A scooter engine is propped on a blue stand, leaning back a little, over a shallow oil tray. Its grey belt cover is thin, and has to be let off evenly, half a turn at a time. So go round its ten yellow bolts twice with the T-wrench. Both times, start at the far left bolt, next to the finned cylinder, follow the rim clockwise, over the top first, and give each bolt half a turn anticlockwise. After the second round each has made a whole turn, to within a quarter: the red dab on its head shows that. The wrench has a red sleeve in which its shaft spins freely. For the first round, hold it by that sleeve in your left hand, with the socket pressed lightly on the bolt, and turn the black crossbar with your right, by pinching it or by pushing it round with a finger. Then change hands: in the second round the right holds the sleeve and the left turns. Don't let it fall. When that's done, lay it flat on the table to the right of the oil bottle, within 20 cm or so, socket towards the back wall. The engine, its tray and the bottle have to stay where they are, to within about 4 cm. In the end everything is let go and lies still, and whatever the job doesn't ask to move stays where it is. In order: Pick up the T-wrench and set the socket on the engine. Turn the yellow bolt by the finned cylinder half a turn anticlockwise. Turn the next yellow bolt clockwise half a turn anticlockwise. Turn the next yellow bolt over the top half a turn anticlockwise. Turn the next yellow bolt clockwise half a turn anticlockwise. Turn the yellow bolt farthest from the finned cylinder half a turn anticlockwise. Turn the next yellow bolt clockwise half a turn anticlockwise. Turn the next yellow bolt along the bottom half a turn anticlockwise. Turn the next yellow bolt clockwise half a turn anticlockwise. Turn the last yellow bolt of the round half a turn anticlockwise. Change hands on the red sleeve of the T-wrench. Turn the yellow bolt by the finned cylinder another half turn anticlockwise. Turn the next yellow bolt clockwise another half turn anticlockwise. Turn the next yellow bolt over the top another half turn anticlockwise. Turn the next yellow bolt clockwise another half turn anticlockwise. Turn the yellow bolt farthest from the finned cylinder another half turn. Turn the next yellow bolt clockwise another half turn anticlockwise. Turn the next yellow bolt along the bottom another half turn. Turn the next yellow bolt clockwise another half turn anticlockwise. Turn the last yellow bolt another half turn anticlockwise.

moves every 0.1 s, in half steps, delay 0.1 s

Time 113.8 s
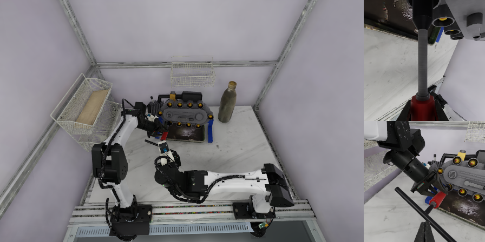C550 R480646332463520591593498538000 L482671373575565511560426529024

R534628479 L503508516
R533628485 L502510520498500502490
R510576519501504510500 L499510528502500504490
R490542549501504510500 L495510531507498505490
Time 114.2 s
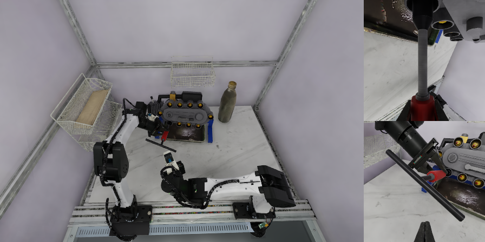C550 R485665330463522590592494539000 L483672375576565510560426530024

R476528568501504508500 L494508527509498505490
R473528579 L494508523509498505490
R495508551 L496508522509500505490
R518490524 L496508522509500505490
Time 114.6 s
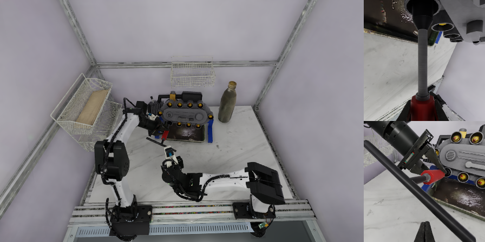C550 R483668342466521592594497535000 L483672376576565510560426531024

R539460512 L496508522509500505490
R556438515 L496508520511500505490
R543418528 L496508520511500505490
R530412539 L496508520511500505490
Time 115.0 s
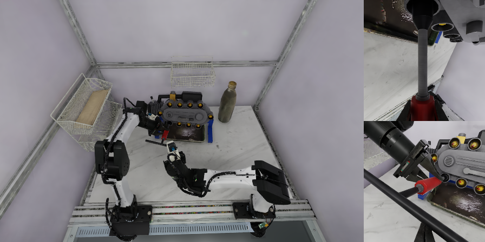C550 R487660344463520591592499538000 L483672376576565509559426532024

R494418545 L494508521511500505490
R466418543 L494508521511500505490
R439436536 L496508520511500505490
R416472526499498494500 L496508518511500505490
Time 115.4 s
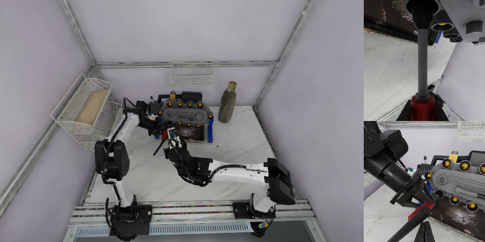C550 R484643352465517592593502536000 L483672376576565509559426532024

R403520511497496488500 L496508518511500505490
R400548501495496486500 L496508520511500505490
R409570488497496486500 L497506512509500505490
R413584472497496488500 L498504504506500503490
